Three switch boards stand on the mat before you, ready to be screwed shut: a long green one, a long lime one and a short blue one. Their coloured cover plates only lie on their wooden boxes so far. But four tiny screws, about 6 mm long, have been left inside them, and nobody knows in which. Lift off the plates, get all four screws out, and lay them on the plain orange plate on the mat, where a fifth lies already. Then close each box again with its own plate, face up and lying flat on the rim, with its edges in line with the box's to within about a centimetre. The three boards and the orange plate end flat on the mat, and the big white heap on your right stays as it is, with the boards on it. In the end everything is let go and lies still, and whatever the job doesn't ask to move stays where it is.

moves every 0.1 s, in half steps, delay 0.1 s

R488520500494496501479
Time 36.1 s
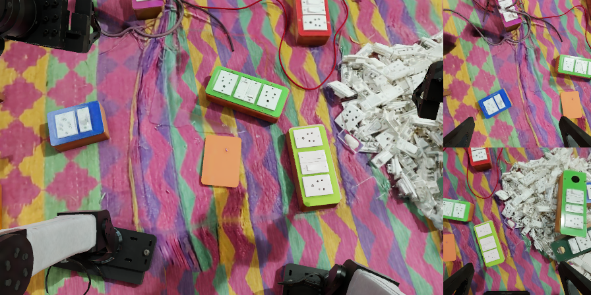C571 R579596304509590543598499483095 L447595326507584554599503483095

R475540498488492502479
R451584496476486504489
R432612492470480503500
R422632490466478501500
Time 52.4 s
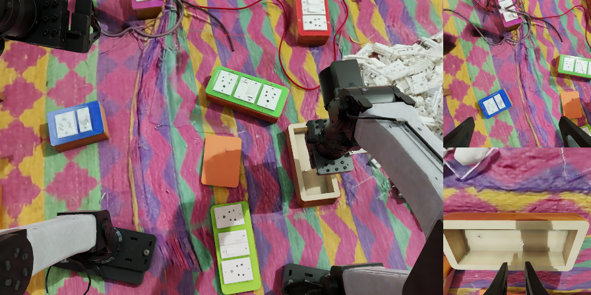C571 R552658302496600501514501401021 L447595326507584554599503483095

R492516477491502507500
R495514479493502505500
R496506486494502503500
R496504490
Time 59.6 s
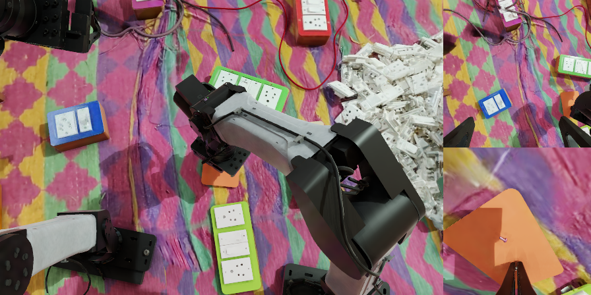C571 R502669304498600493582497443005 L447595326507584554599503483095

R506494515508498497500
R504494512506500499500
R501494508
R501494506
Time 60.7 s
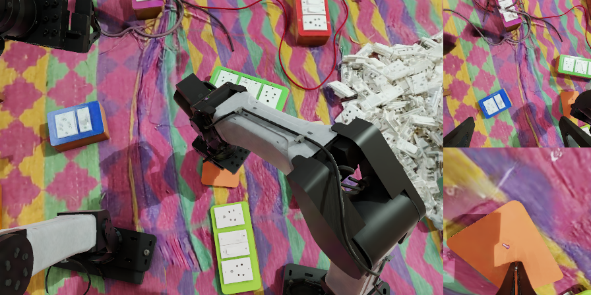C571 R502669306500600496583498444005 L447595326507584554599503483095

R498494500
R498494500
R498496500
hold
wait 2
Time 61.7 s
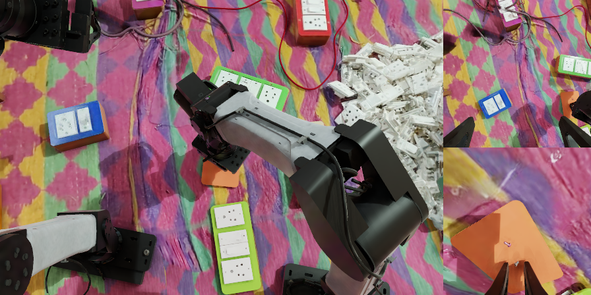C571 R502668306500600497583499444019 L447595326507584554599503483095

R500476498
R500456498
R508416501
R515386504
R563398516
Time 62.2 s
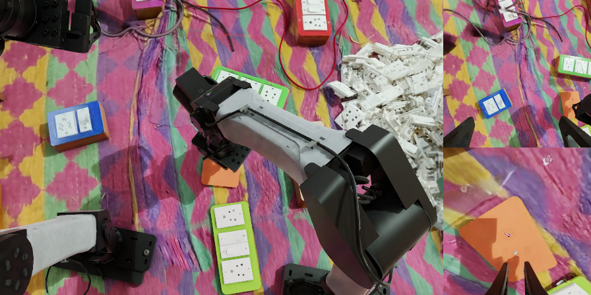C571 R502662307499600498583500444019 L447595326507584554599503483095

R617428520495498497500
R659468522491496493500
R671494520489492492500
R666508513487486494500
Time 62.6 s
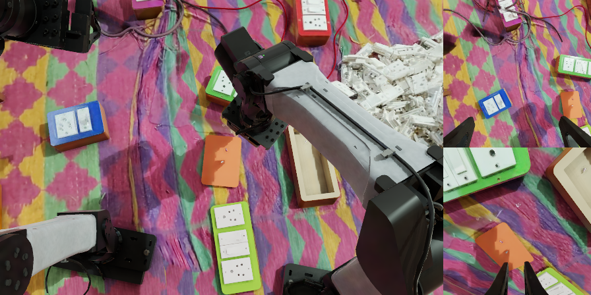C571 R520649314497600502579503439019 L447595326507584554599503483095

R660508516489484496500
R623530513493482497500
R588556507494480499500
R538568500496482499500
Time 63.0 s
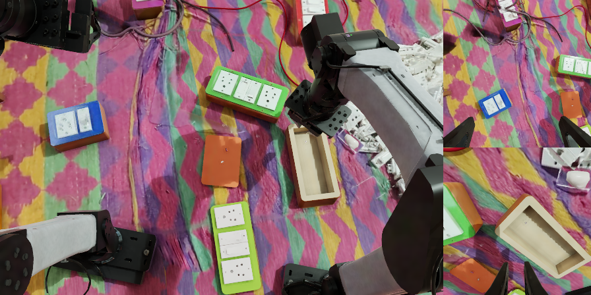C571 R546651317499600498579500438019 L447595326507584554599503483095

R509566509500484500500
R498550514500488500500
R498538514500492500500
R498528510
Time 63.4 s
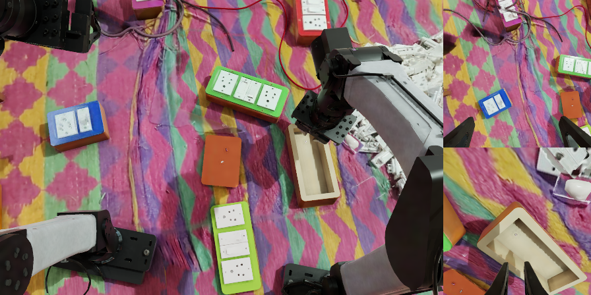C571 R549657317499600498582500443019 L447595326507584554599503483095

R499524504
R498524502
R500524502494498499500
R500520500
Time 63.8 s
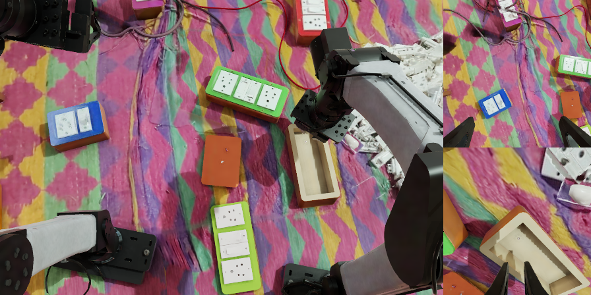C571 R549658318499600499583500444019 L447595326507584554599503483095

R500514500
hold
hold
hold
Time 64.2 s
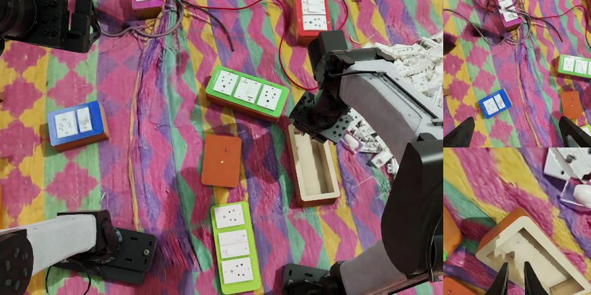C571 R549660318499600497583499445019 L447595326507584554599503483095

hold
R502512498
R501526496
R503536495
R503540495
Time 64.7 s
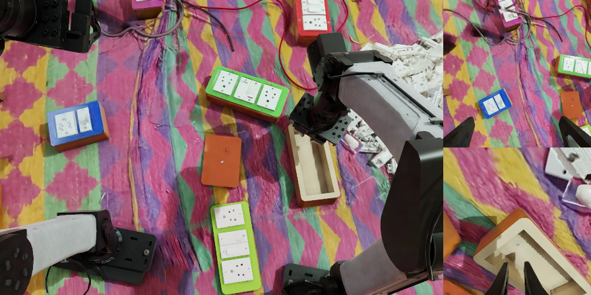C571 R549663317499600496583499445019 L447595326507584554599503483095

R502536502
R503530506
R503520506
R503510506
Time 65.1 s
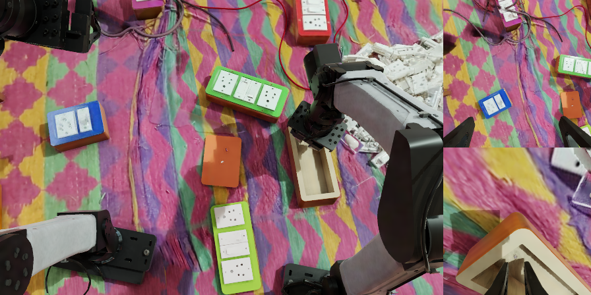C571 R549668316500600495584498445019 L447595326507584554599503483095

R503504504
hold
hold
hold
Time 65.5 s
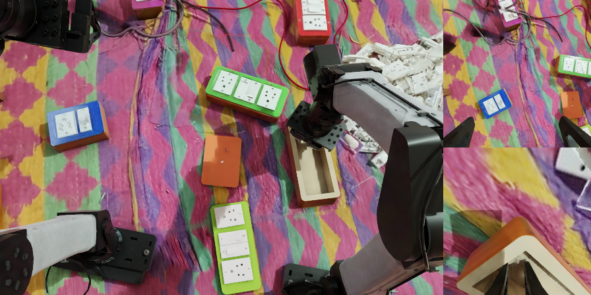C571 R549669317499600497584499445019 L447595326507584554599503483095

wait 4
R502508500500498500495
R504514497500498500495
R502514498500500500495
R502508500500500500495
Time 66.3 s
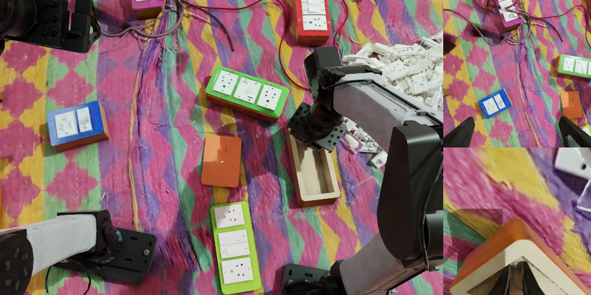C571 R549670317499600497584499445015 L447595326507584554599503483095

R502508500500500500495
R504508497500500498495
R506508497500500498495
R507508495497500496495
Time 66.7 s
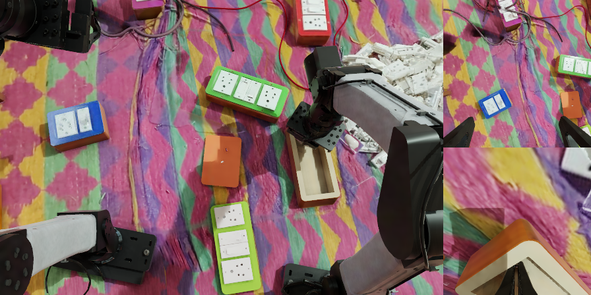C571 R549670318498600498584501446004 L447595326507584554599503483095

R507508493
R507508493
R507508493
R507508493497500496509
R507508493
R507508493
R507508493
R507508493
R507508493
R507488493
R507468493
R507436493
R507406493
R491376497
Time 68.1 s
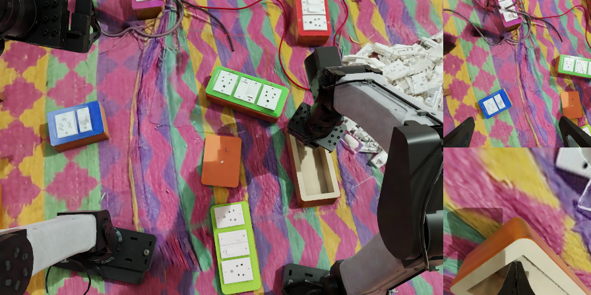C571 R550669316499600495584498446003 L447595326507584554599503483095

R474356502506496501500
R424384481507488503500
R378420458503480504500
R343452441501476504500
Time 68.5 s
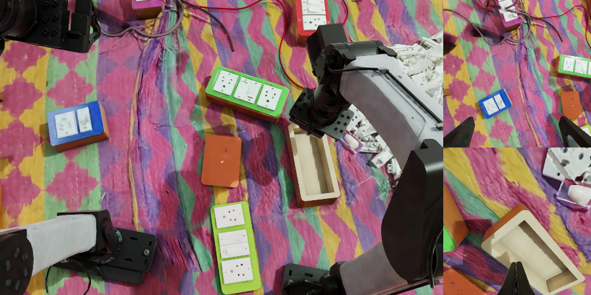C571 R545656317501600497586497449003 L447595326507584554599503483095

R337464442501478504500
R344468447503482506500
R347468451503486506500
R362486461503488506500
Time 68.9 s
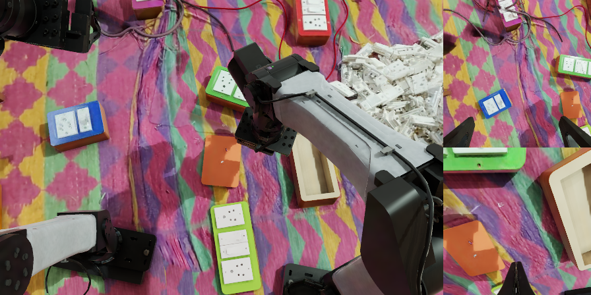C571 R522655309503600496594496465003 L447595326507584554599503483095

R376508469501492506500
R420534482
R447546500503504508500
R467538509506506511500
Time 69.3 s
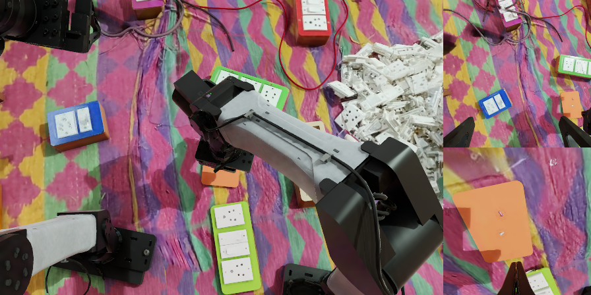C571 R504660301505600495597494475003 L447595326507584554599503483095

R477534506504506510500
R477522506504504510500
R477512506504504510500
R478502503503504508500
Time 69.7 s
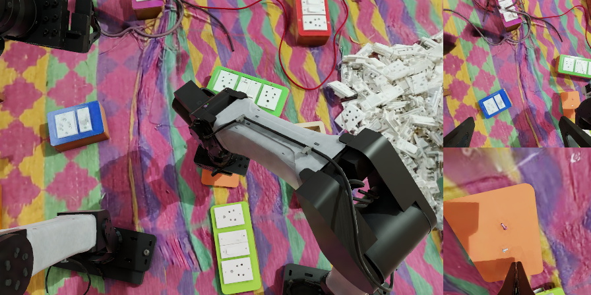C571 R503667302504600496596495474003 L447595326507584554599503483095

R480496501501504508500
R482492501501504506500
R484490499501502506500
R483490497499502506500
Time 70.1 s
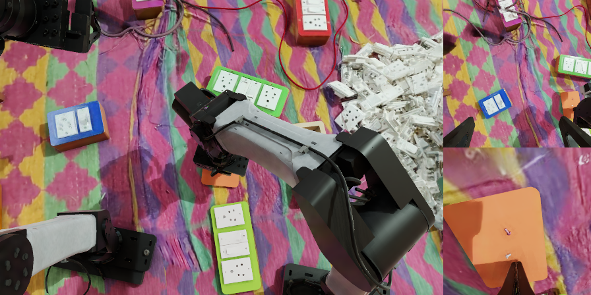C571 R502668302503600497596496474003 L447595326507584554599503483095

R483490497
R486490498
R488490498
R488490500
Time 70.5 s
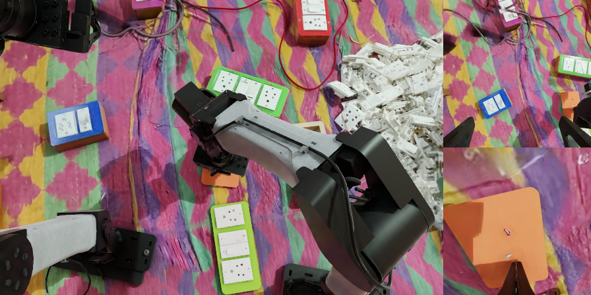C571 R502668302503600497596496472003 L447595326507584554599503483095

R488490500
R490492500
R492492501
R494492503
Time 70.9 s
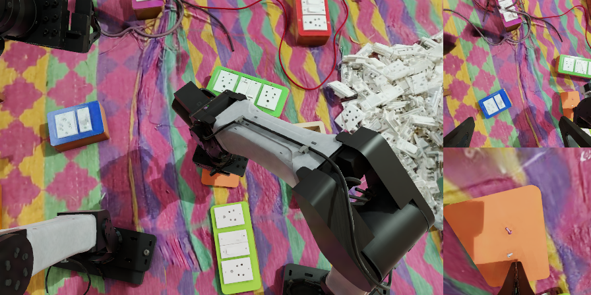C571 R502668302502600497596497472003 L447595326507584554599503483095

R494492503
R498494500
hold
R504498497
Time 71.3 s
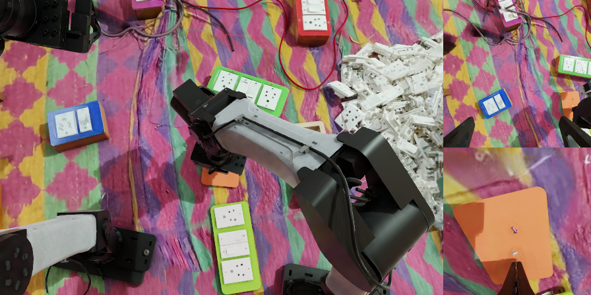C571 R501667303501600497596499472003 L447595326507584554599503483095

R504498497
R504498497
hold
hold
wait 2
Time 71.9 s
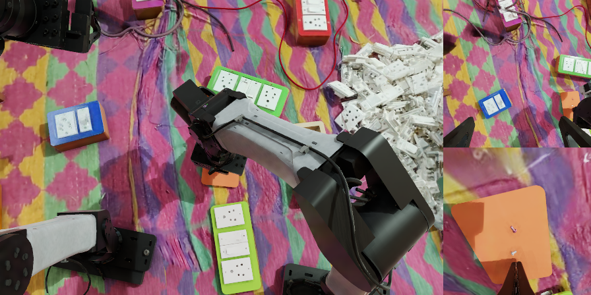C571 R501667303501600497596498472003 L447595326507584554599503483095

hold
R500498500502500500517
R500496500502500500517
R500496500502500500510
hold
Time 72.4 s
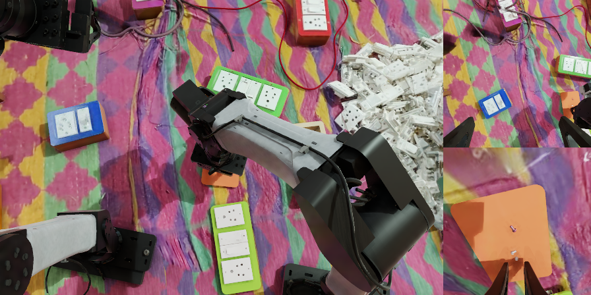C571 R501667302501600497596498472019 L447595326507584554599503483095

R500474500
R500452498
R500416488500496500500
R501388478500494500500
